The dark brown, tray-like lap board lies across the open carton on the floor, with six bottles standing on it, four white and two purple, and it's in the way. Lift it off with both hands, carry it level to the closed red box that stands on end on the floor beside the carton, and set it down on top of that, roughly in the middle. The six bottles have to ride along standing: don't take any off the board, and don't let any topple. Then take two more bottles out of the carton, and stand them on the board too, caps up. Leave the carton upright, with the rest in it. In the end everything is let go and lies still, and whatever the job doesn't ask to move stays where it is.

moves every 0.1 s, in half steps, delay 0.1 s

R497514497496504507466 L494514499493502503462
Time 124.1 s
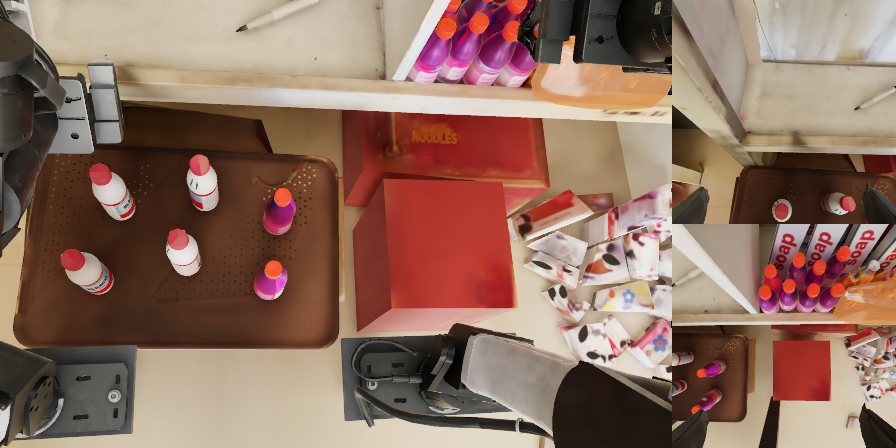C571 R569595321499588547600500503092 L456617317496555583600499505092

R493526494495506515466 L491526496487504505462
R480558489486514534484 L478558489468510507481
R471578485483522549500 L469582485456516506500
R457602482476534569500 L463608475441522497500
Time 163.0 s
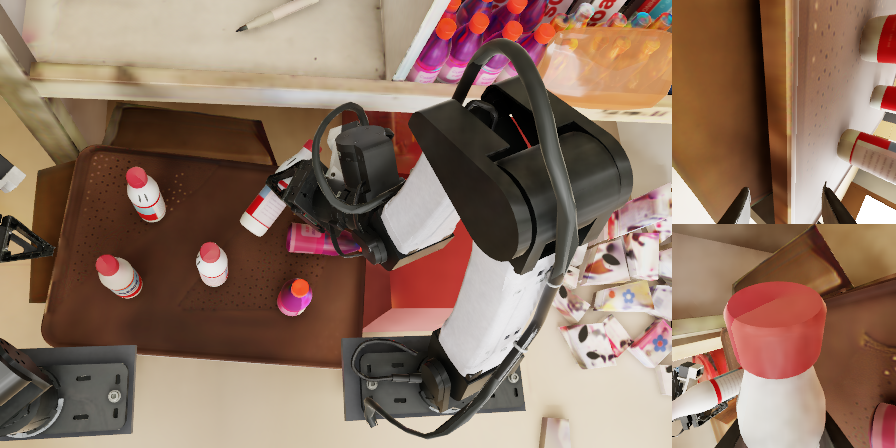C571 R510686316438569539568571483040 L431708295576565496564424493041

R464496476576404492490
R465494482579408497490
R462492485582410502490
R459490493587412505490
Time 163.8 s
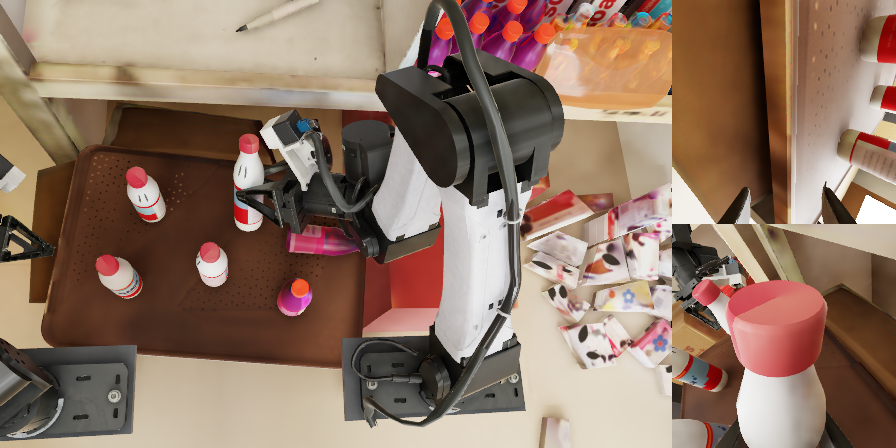C571 R499683315412542521538538584040 L431708295576565496564424493041

R478534487576440517490
R489544487552458514490
R495548485533472509490
R499538485517482506490
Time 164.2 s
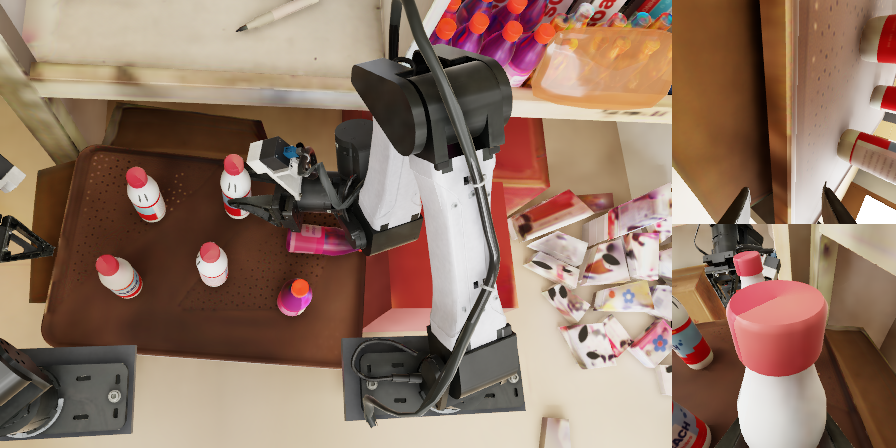C571 R495688314405531510513507599040 L431708295576565496564424493041

R502528490509488506490
R501514494507492506490
R504512493503494505490
R504510493501494504490
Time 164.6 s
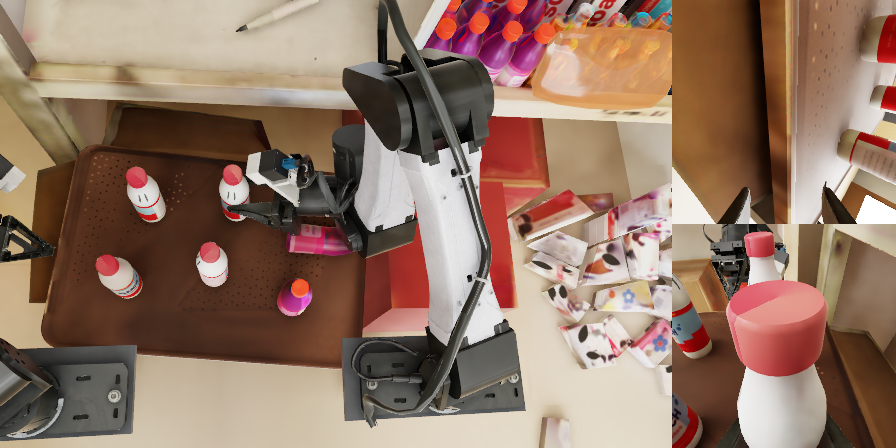C571 R495691314405529508509502600040 L431708295576565496564424493041

R504510493502494502490
R504510493502494502490
R506510493502494502490
R506510493
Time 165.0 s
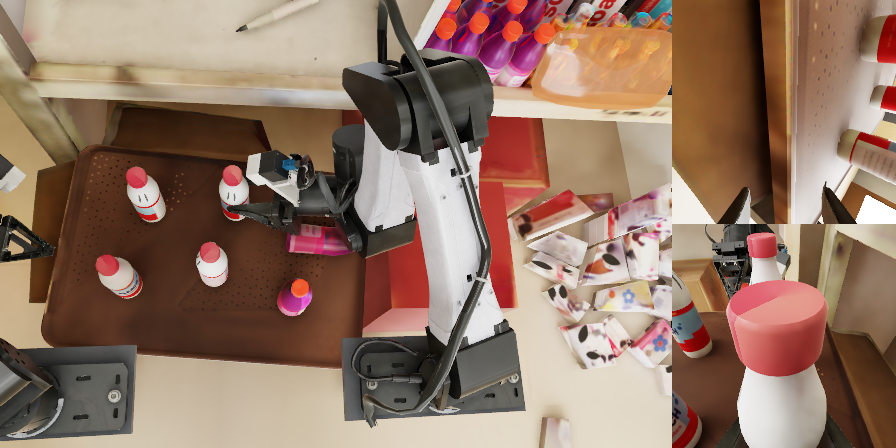C571 R495691314404529508508500600040 L431708295576565496564424493041

R503506495
R501504496
hold
hold
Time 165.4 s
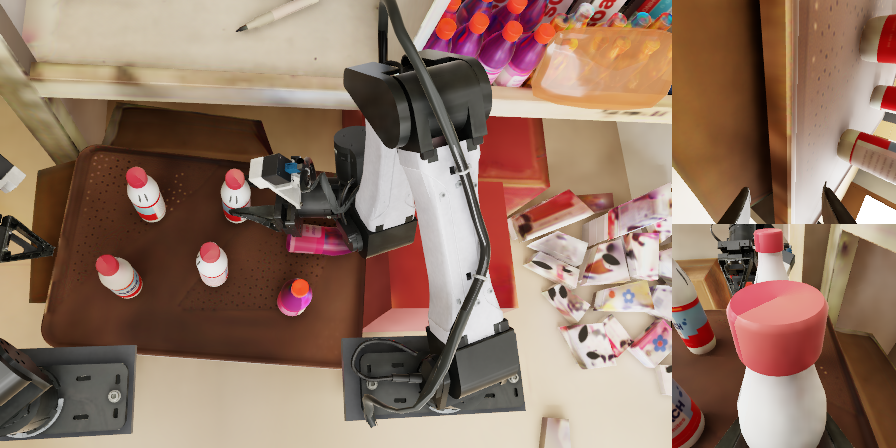C571 R495692313404528506506500600040 L431708295576565496564424493041

hold
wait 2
R500500500500502500521
R500500500500502500521
R500500502500502500518
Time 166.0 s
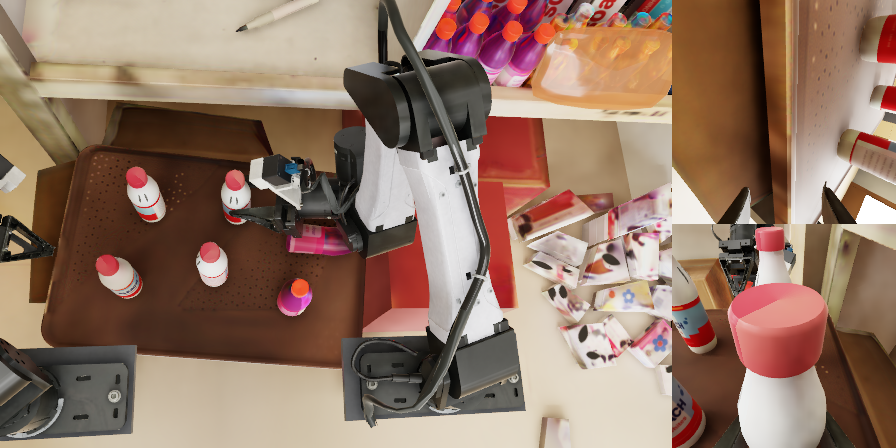C571 R495692313404528506506500600050 L431708295576565496564424493041

hold
hold
hold
hold
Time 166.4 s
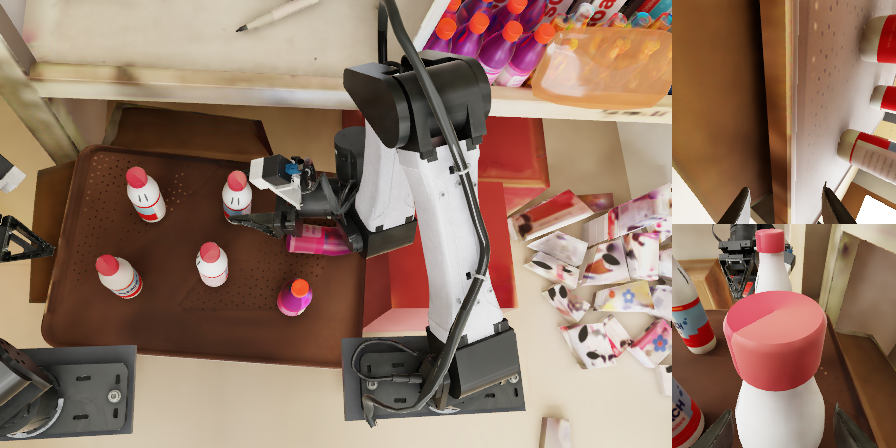C571 R495692313404527506506499600059 L431708295576565496564424493041

hold
R504500499
R510500500
R527498498
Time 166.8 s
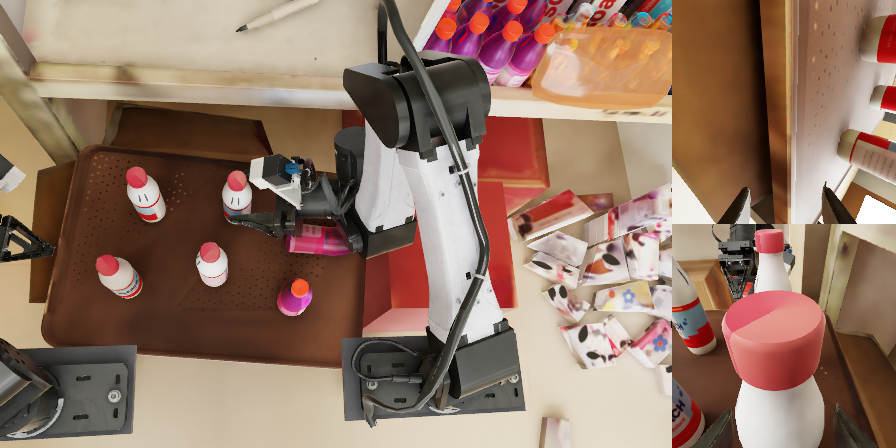C571 R495692313404527506506500600059 L431708295576565496564424493041

R544494497
R559484493502498500500
R565470494507494504500
R560450497488504506500
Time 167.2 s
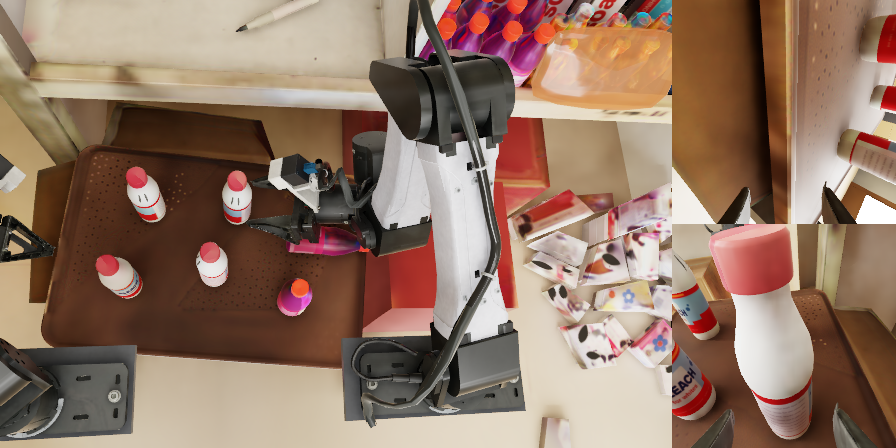C571 R503695312405531507511511599059 L431708295576565496564424493041

R554440496470512506500
R539442490442522503500
R530448492426530500500
R522456493412538499500
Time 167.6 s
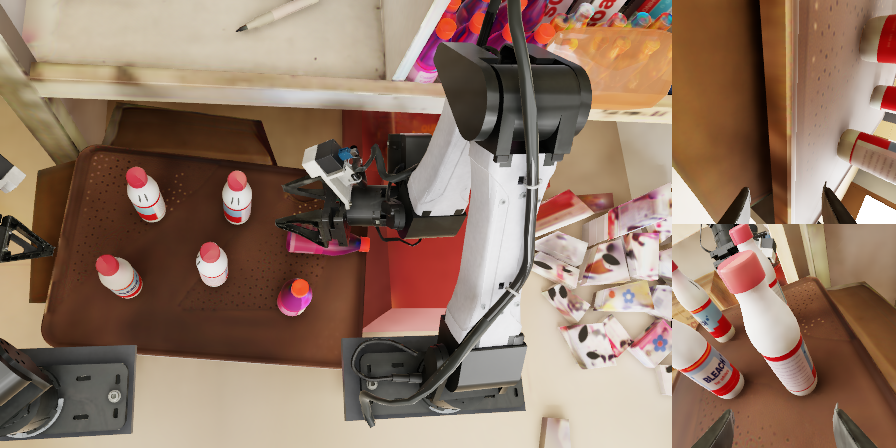C571 R513690310406534507520536591059 L431708295576565496564424493041

R520464494407542495500
R520472494401548494500
R519476496399552492500
R519480498399556492500
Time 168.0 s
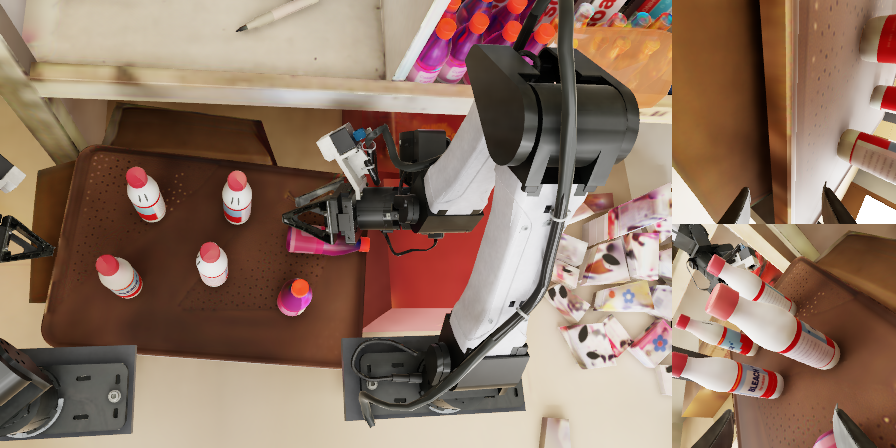C571 R516685307409541508538574556059 L431708295576565496564424493041

R519486498398558489500
R521490499400562488500
R521494499403566486500
R523498497405570485500
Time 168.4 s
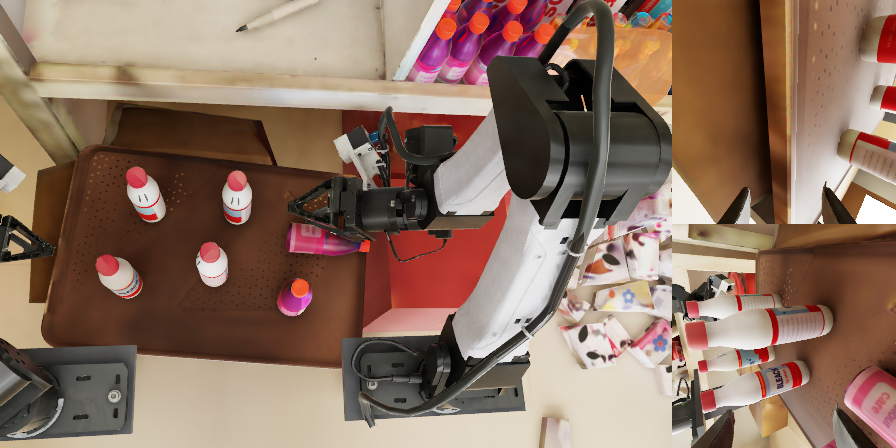C571 R518684306414551508551586499059 L431708295576565496564424493041

R524504495403574482500
R526510494406576479500
R526516494411580476500
R529522490416582473500
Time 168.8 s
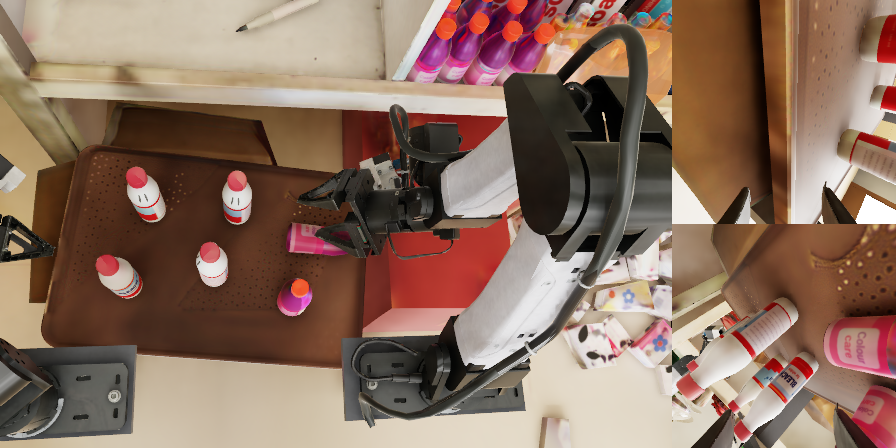C571 R522685305423563510547566441059 L431708295576565496564424493041

R531528489418586471500
R538536488423590468500
R540544488428592465500
R535546491443576469500
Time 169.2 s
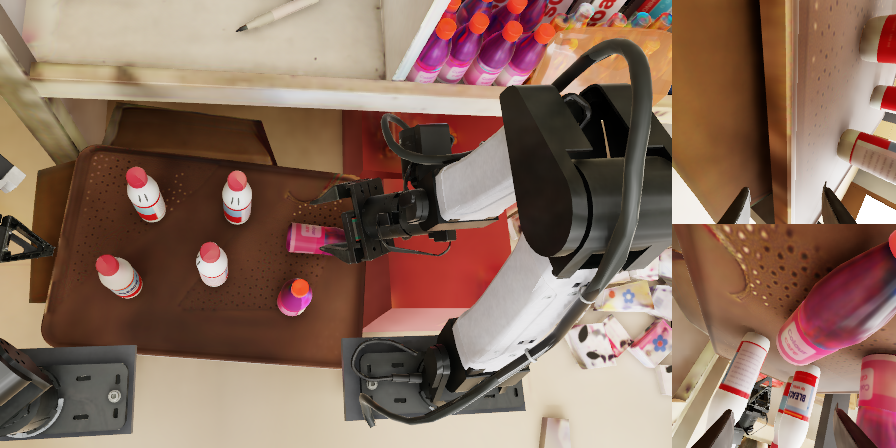C571 R526690303437577509522529407059 L431708295576565496564424493041

R528546492458560476500
R520538492475538482500
R513526497486522489500
R509514496494510492500
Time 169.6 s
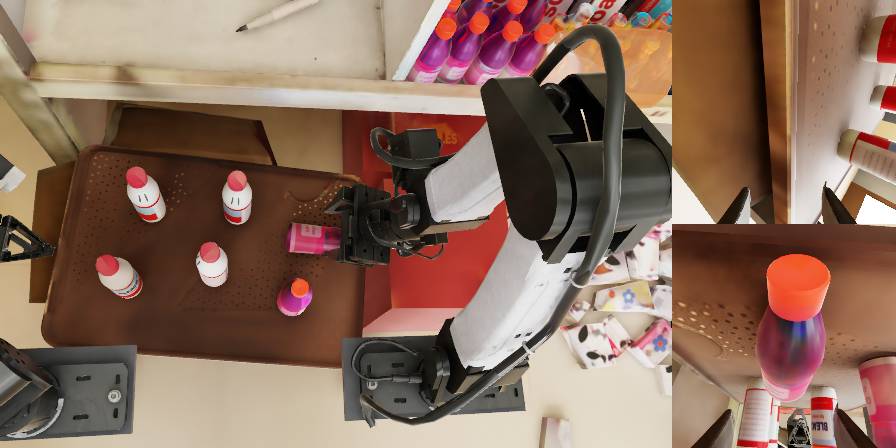C571 R530696302448585508496507400059 L431708295576565496564424493041

R505508495495504495500
R504502499
hold
hold
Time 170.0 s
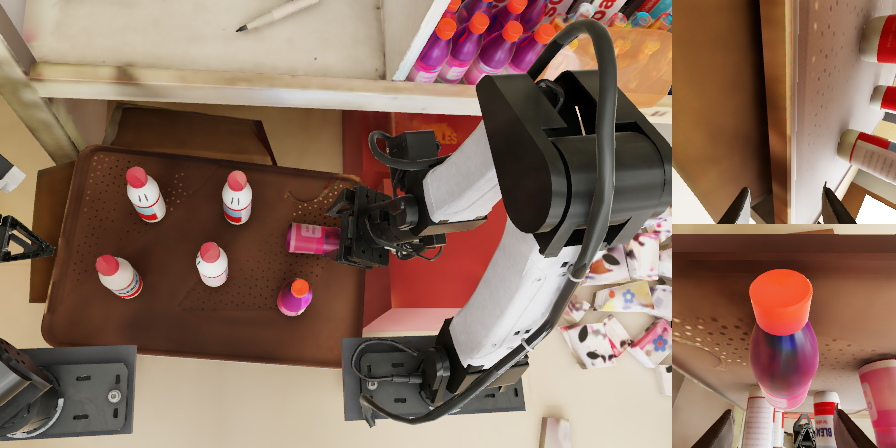C571 R530697302449586508492505400059 L431708295576565496564424493041

R502508498
R500514500
R498528500
R498536502
R498540500
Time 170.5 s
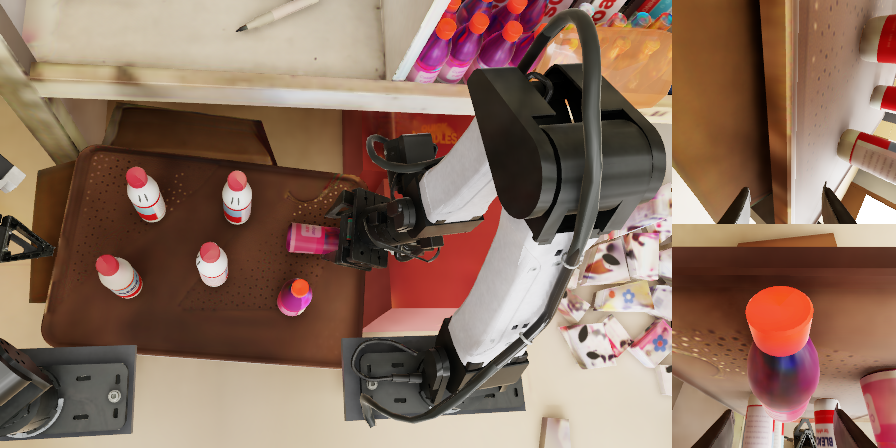C571 R530701302450586508492504400059 L431708295576565496564424493041

R499538504
R499528506
R499520506
R499510506
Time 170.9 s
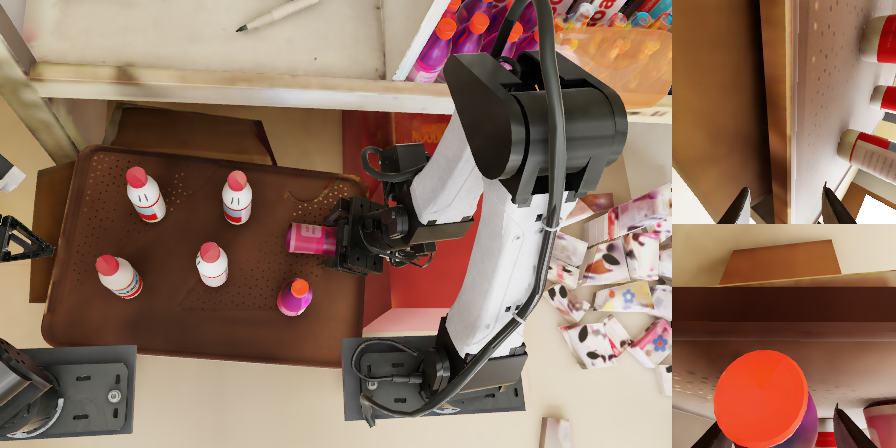C571 R531707301450587507492503400059 L431708295576565496564424493041

R498504508
R498500508
R498500508
R498500508504498499460
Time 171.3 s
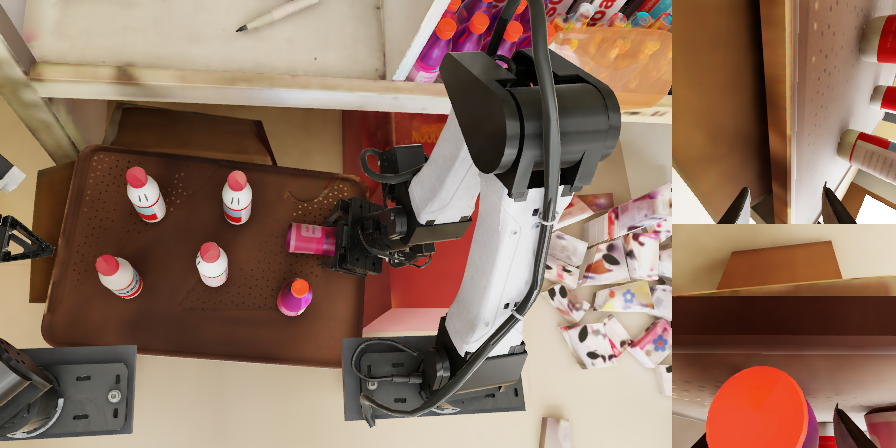C571 R531708301450587507492503400059 L431708295576565496564424493041

R498500508504498499460
R499500504502498498461
R500500502502498498461
R500500502502498498461
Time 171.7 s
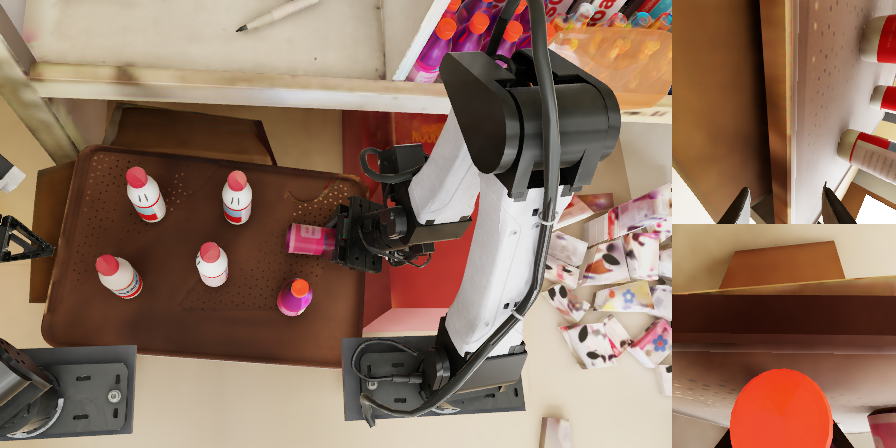C571 R530707302450587507492504400040 L431708295576565496564424493041

R500496502
R500490502
R500476500
R498460500
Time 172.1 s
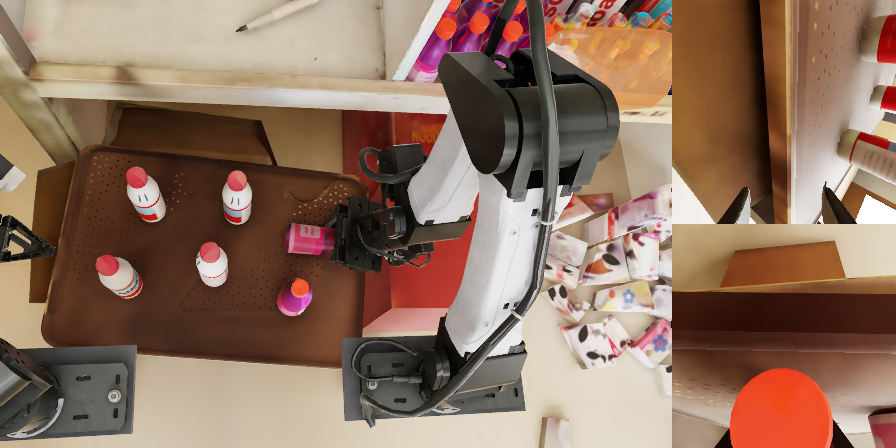C571 R530707302451587507493504400040 L431708295576565496564424493041

R498444502
R496436501
R497446497
R497460495
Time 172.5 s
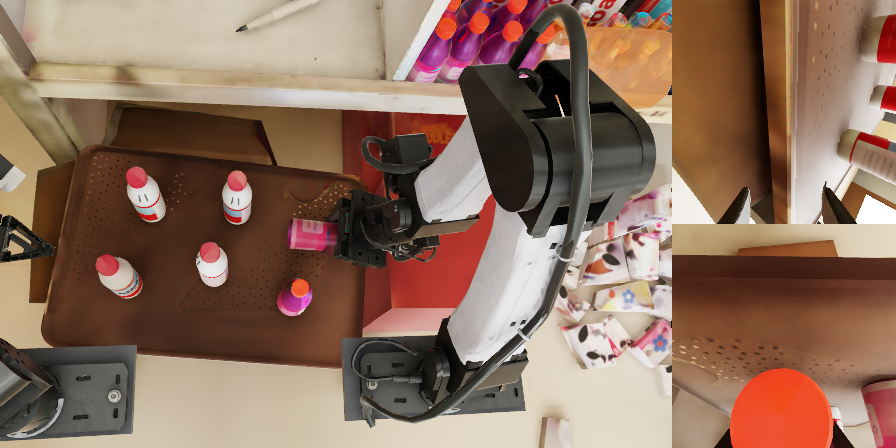C571 R530700302452587508493505400040 L431708295576565496564424493041

R498476491
R498484489
R498488489
R498490491
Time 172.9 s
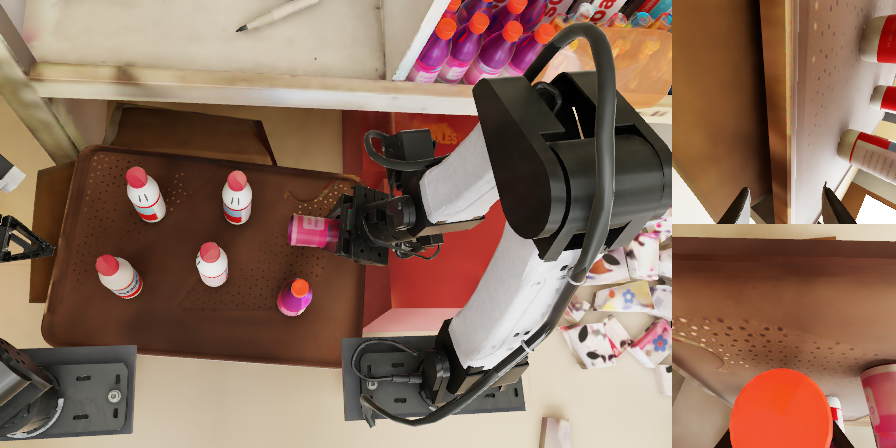C571 R530697302452587509494506400040 L431708295576565496564424493041

R497490493
R498490491
R497492495
R497494497
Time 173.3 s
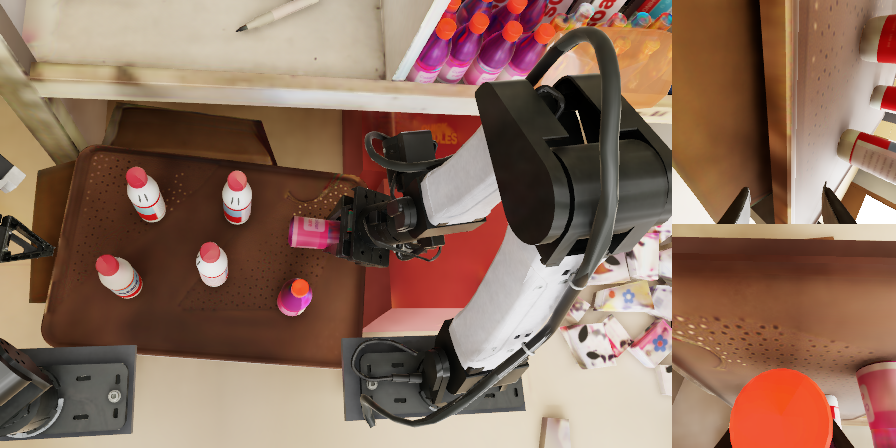C571 R531697301452587508494506400040 L431708295576565496564424493041

R497496497
R497496497
hold
hold
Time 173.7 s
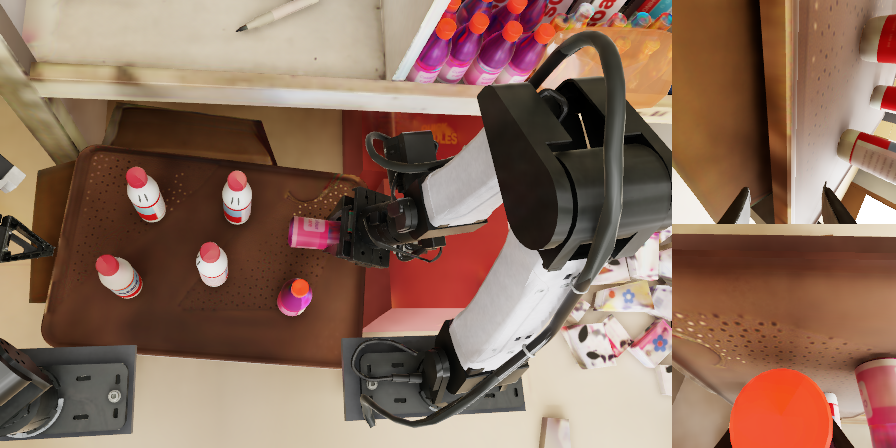C571 R530696301452587509493506400040 L431708295576565496564424493041

hold
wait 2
R500500502506492501490
R499498504510486502490
R498496508524466503490
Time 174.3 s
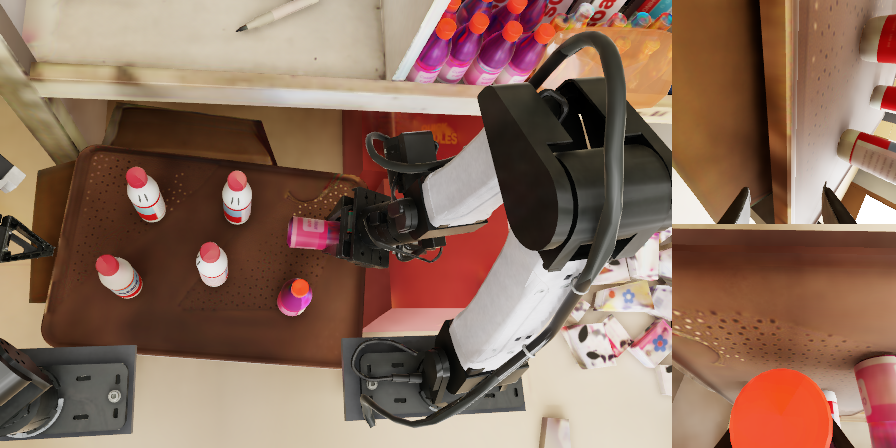C571 R530696301451587508494506400040 L431708295576565496564424493041

R495494511538448504490
R494490517554430504490
R494490519567416505490
R494488517573410502490
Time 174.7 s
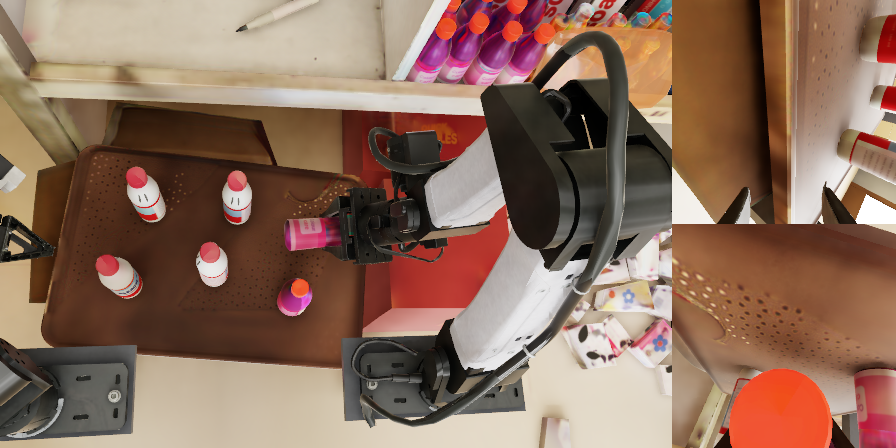C571 R529695303446583511517524404040 L431708295576565496564424493041

R493488515578406501490
R492490510580404498490
R492490508585406496490
R491492504585406495490
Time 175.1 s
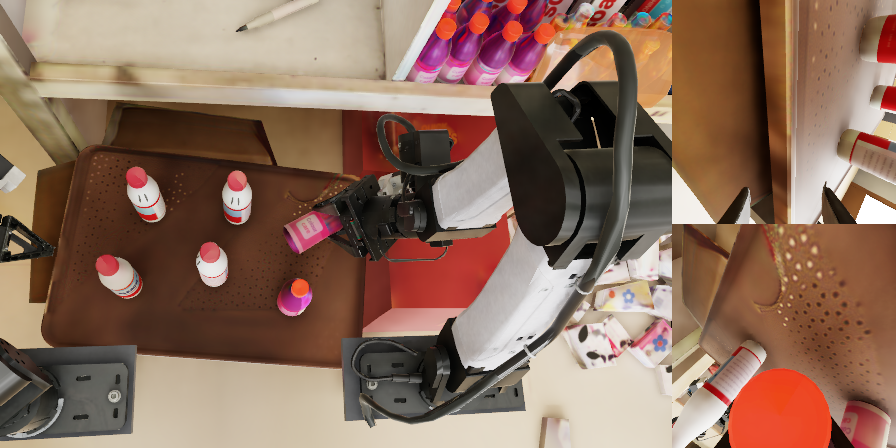C571 R527691306439577517552556436040 L431708295576565496564424493041

R492494498585408495490
R491494496588410493490
R491492496590410493490
R490494492590412493490
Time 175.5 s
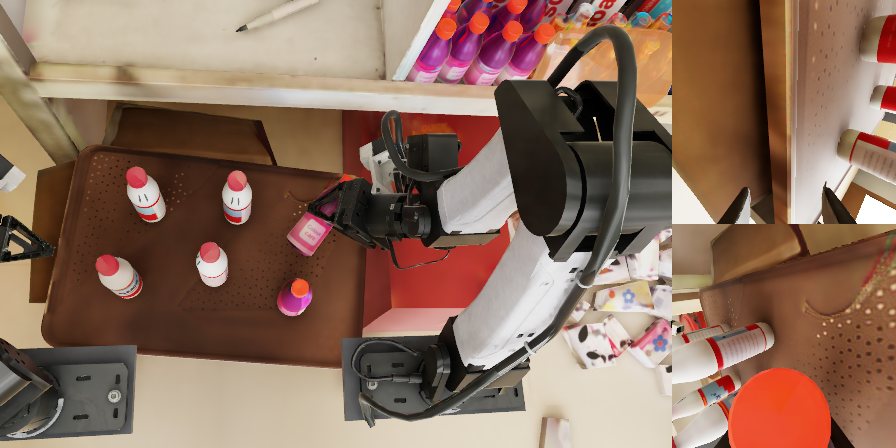C571 R526689307432570521570571492040 L431708295576565496564424493041

R490494492592414494490
R489494487596416493490
R487494485598418493490
R487498485602418492490
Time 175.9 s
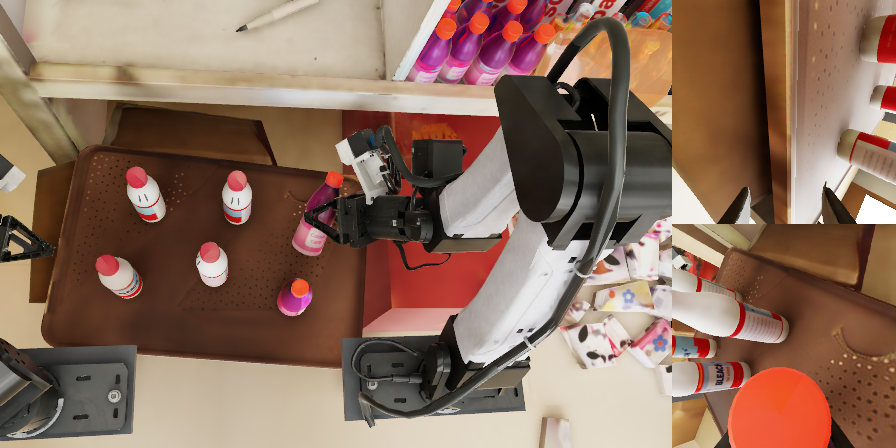C571 R524687307426563522564558550040 L431708295576565496564424493041

R489504483604418493490
R491518484596426493490
R491530484587436495490
R493540486560456497490
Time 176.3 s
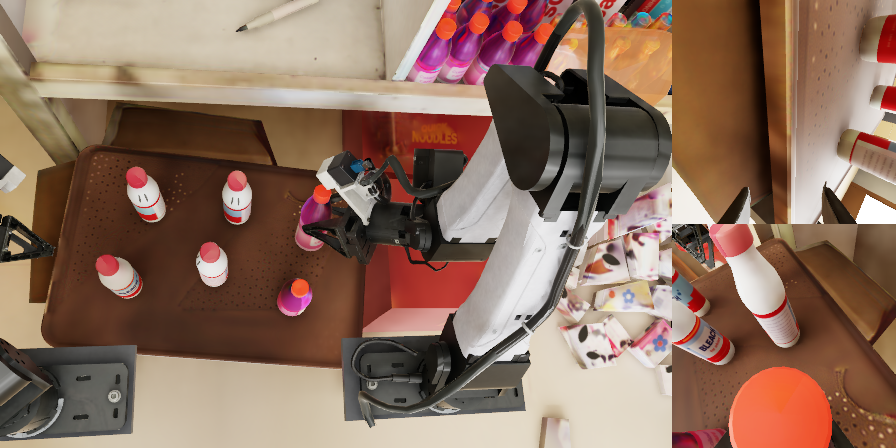C571 R522688306420556522542525587040 L431708295576565496564424493041

R496544489537472500490
R499534496520484502490
R499522504512492503490
R501510506507496504490
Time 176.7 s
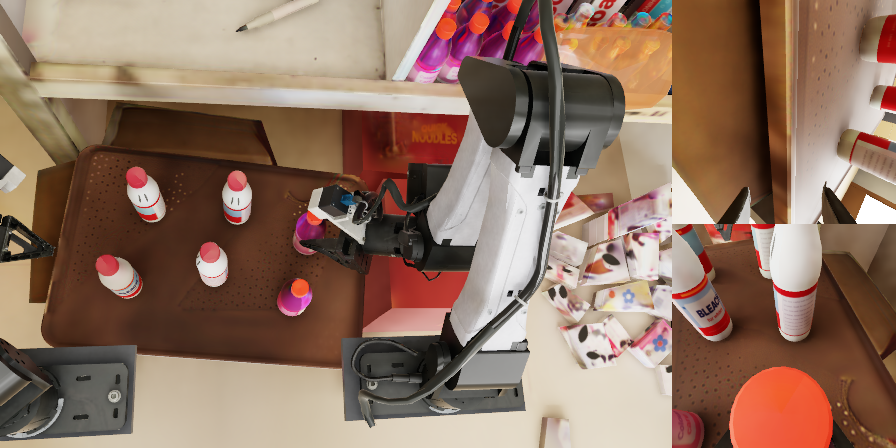C571 R522695303418553520525503597040 L431708295576565496564424493041

R501506504505496503490
R500504502503498503490
R500506500
R500506500
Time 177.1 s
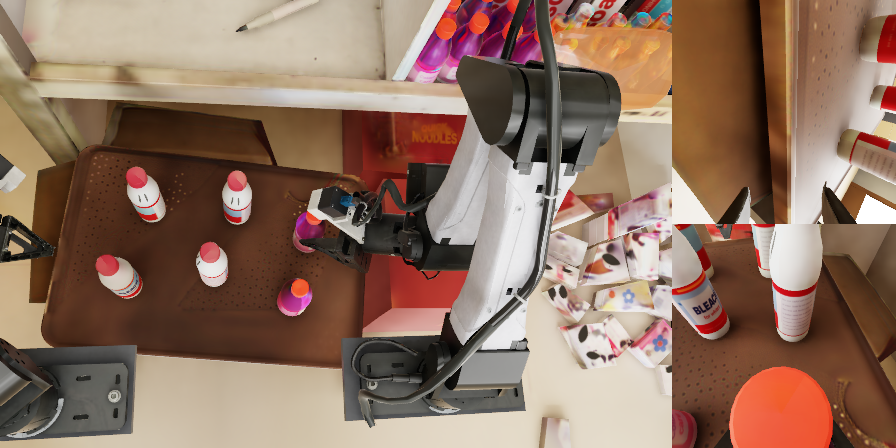C571 R521695304418553520524500597040 L431708295576565496564424493041

R500506498
hold
hold
hold
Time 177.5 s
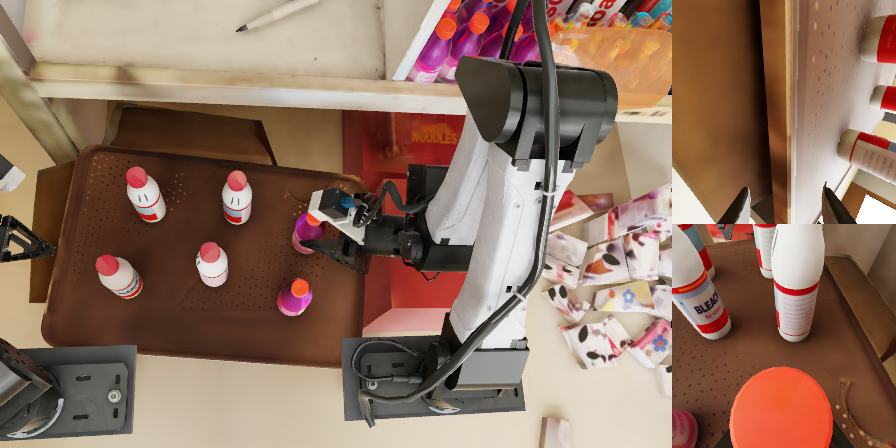C571 R521696303417552520524501597040 L431708295576565496564424493041

hold
hold
hold
R502502502500500500523 L498500498500500500512
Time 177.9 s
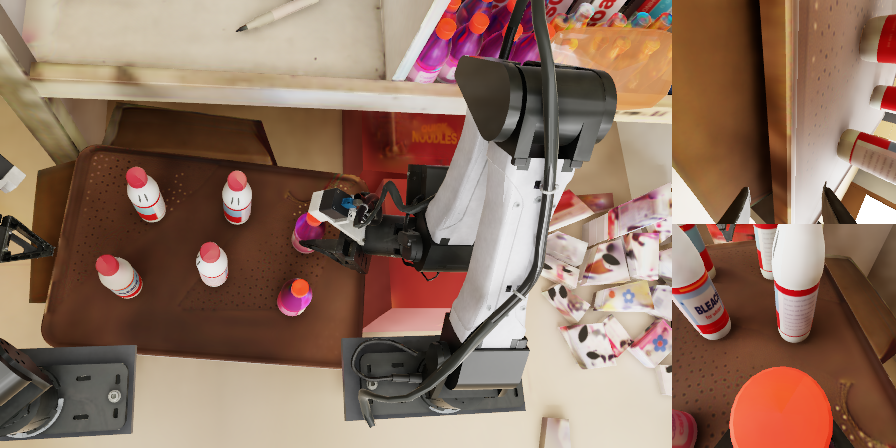C571 R521696304416551520523501597040 L431708295576565496564424493041

R502502502500500500523 L498500498500502502512
R502502502500500500521 L498498491500502502507
L497498487
R505500495 L496498481497502505500
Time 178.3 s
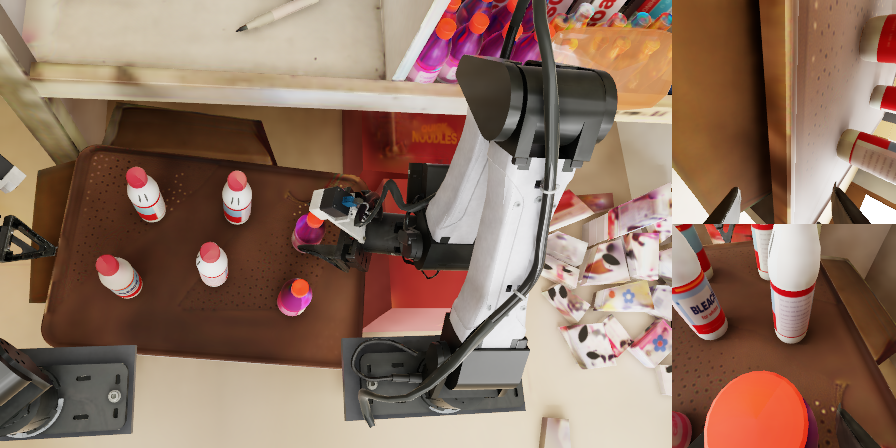C571 R521696304416551520523499597062 L431708294577564496564423494053

R510500494 L493496476498504508500
R522496493 L490496473498506510500
R534490495 L483494474499506512500
R546484498509498498500 L479494475501508515500
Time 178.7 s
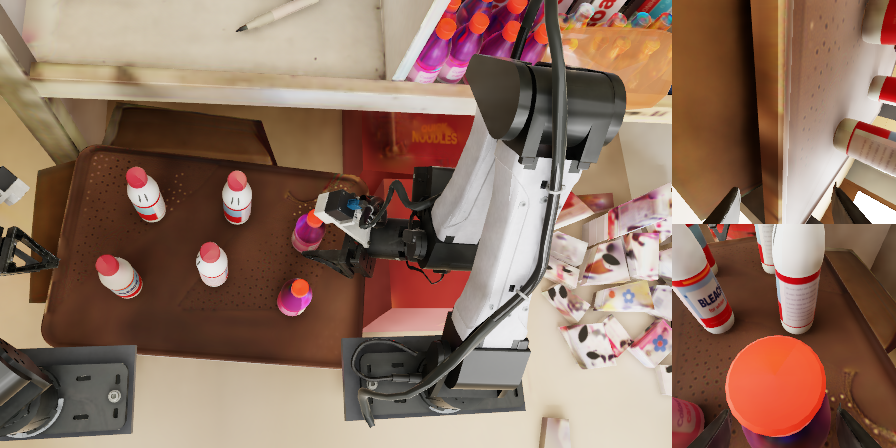C571 R524697301417552518525507597063 L432708289577563494563423497053

R553476510519498498500 L479492473501508515500
R567486519496526499500 L483494467501508513500
R581498524469552499500 L486494464499508512500
R574510525446572504495 L489496467499508512500
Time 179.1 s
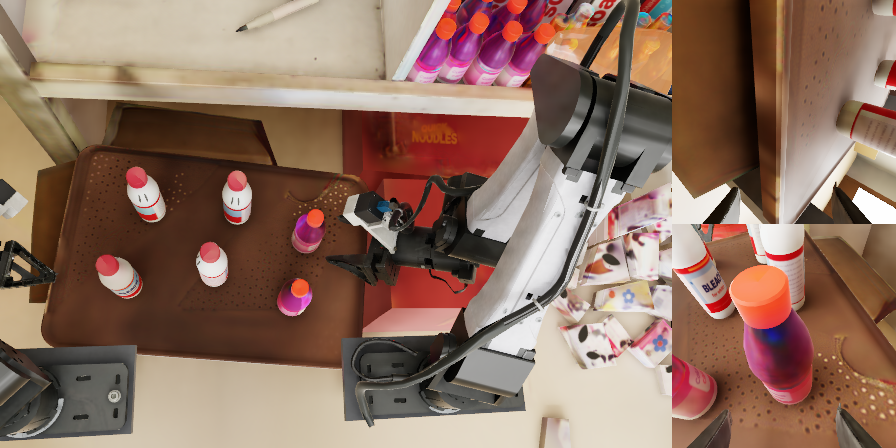C571 R534696301418552523534513593063 L432707284576565492565424498053

R565518523433580507495 L490496471501510513500
R553524520425586514500 L489498475502508511500
R542528505415592522500 L488498479502508509500
R531536499411594531500 L487498483504508509500
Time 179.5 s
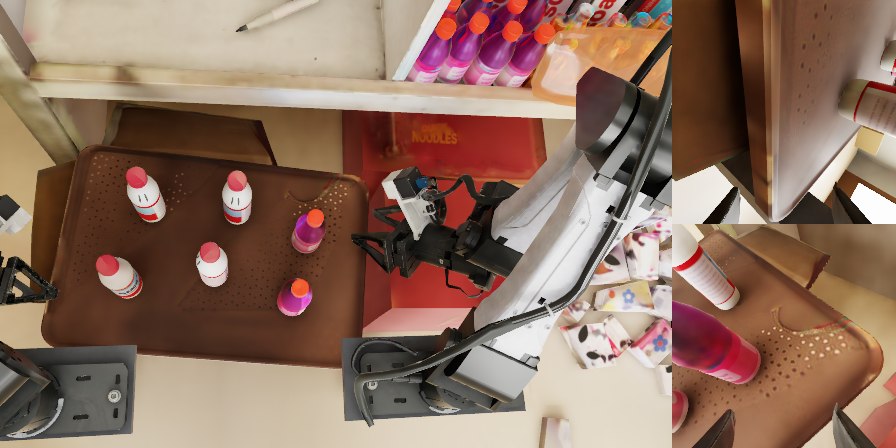C571 R545698307429557540565534567058 L433707278575566489566425498053

R523542497410596537500 L489498487504508509500
R511544498420582535500 L488498491504506509500
R498540498434568530500 L485498495504506509500
R493532496452546522500 L484498498504504509500
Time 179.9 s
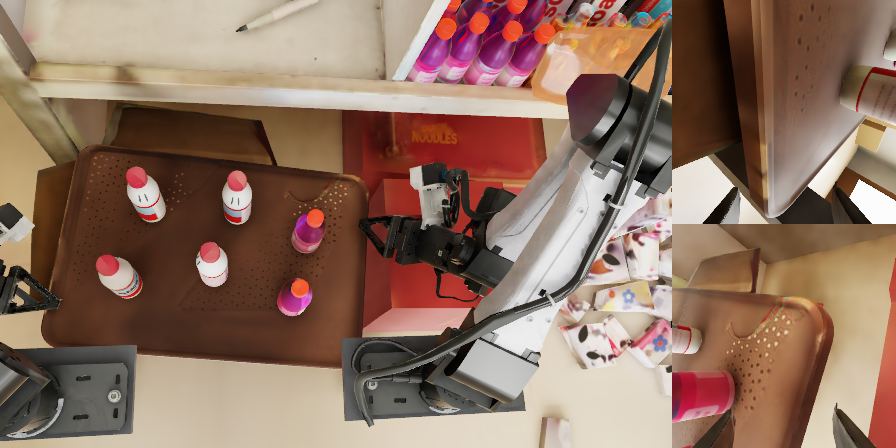C571 R549703310438563547577561520058 L434707276574566488566425498053

R489524495466530515500 L484498500504504509500
R495516497478518507500 L483498502504504509500
R498508500487512501500 L483498504504504509500
R502506500492508498500 L483496504504504509500
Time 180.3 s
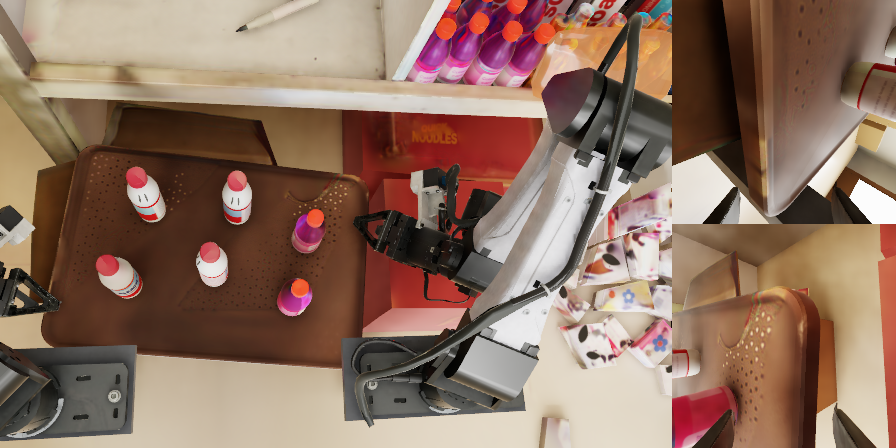C571 R547706309439564546573569499058 L434707275574566488566425498053

R502506498494504499500 L483496504504504509500
R499506496494502499500 L487498503505504507500
R501506496495502497500 L494500501
R501504496
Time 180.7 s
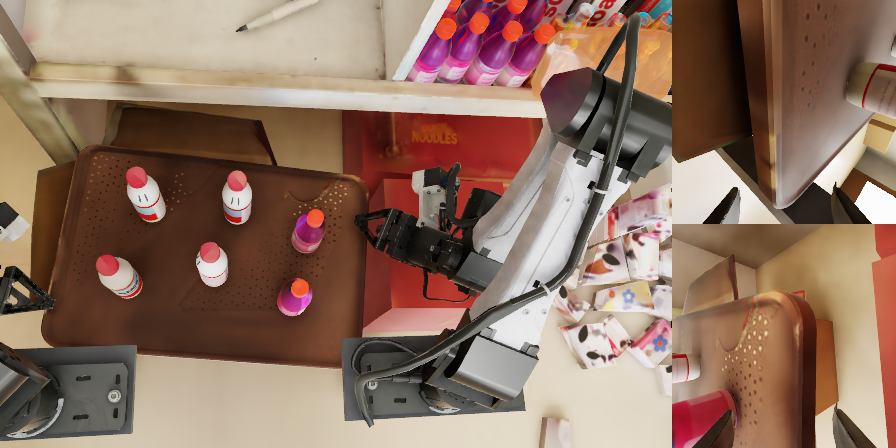C571 R547707310440565547572569497058 L432707276572569488569428495053

R501504496
hold
hold
hold
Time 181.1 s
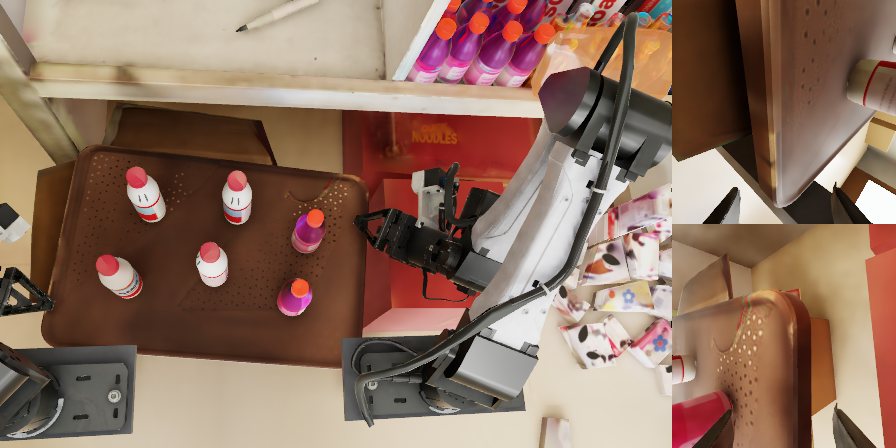C571 R548707310441566546573568496058 L432707276571569487569428495053

hold
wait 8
R495502503 L504504499
R492506506 L508508500
R485518511 L519518498
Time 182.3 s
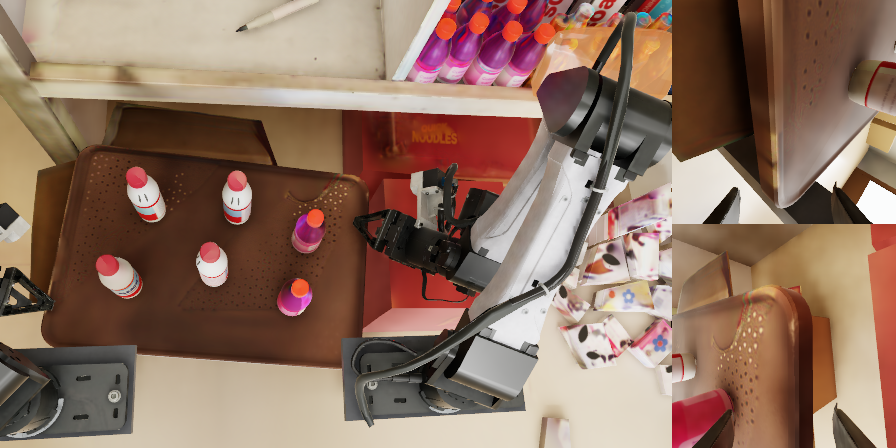C571 R547707309441567546573568496058 L432708276571570488570428494053

R480528514 L528524496
R480534518 L539528492495500495500
R482532525496506501500 L550528487492498492500
R490526524496506499500 L550524487490498490500
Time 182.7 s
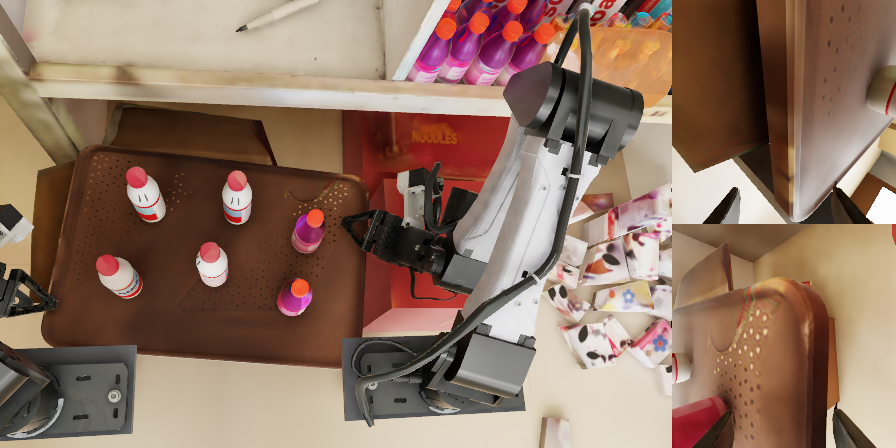C571 R543711310440566544573568498058 L432711276567573489573432492053

R495520521498506500500 L544516487490496488500
R502512519500506498500 L533510491492496490500
R505510515 L526508492494496490500
R505506515 L524506493494496490500
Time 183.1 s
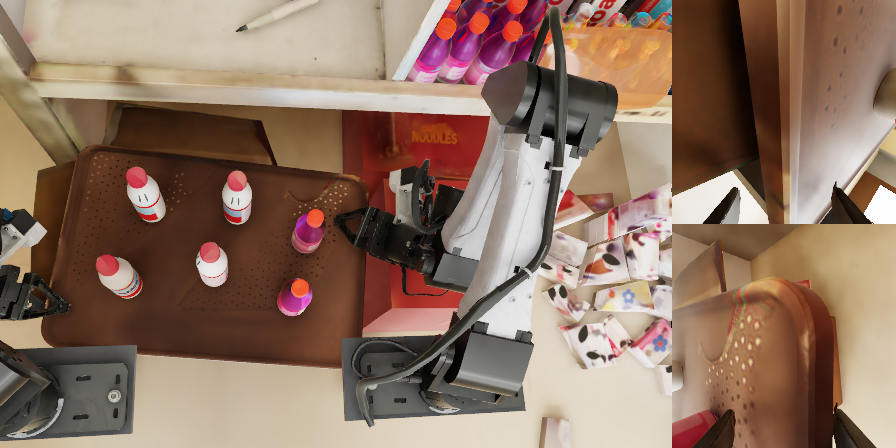C571 R541713311440567544573568495058 L435713276568572488572431493053

R505506515 L525506491494498490500
R505504515 L526506492494498490500
R505504513 L526506492494498490500
R504504509 L520504494495498493500
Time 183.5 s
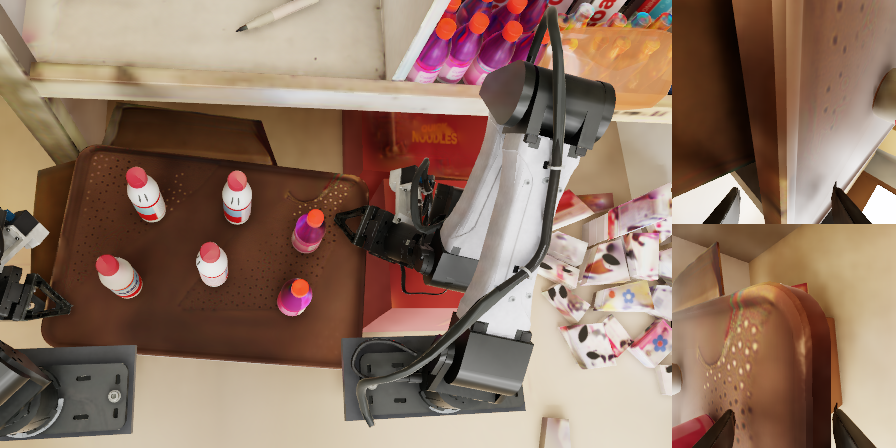C571 R541714312441567544573568495058 L436714275569571488571430494053

R503502505 L511502498
hold
hold
hold
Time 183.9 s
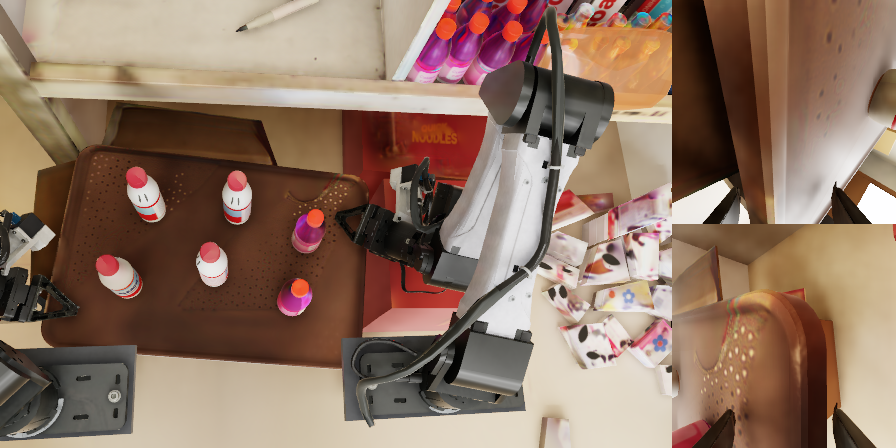C571 R541714313441567545574568495058 L438714275571569488569428495053

hold
hold
R502500502500500500474 L498500500500500500475
R500500502500500500474 L498500500500500500475
R504502501500502498486 L500500500500500500487
